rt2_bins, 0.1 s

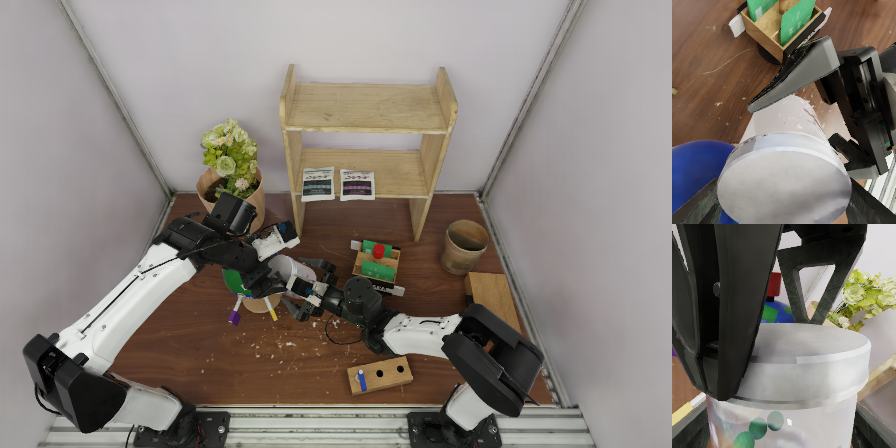R 279 57 188, 51 85 -11, 79 -42 45, 93. L 270 91 238, 20 -51 -83, -89 -44 6, 86. Camera -125 -42 883, 64 0 -77, 0 -100 0

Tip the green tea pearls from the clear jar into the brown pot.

0 128 128 128 128 128 128 2 128 128 128 128 128 128 64
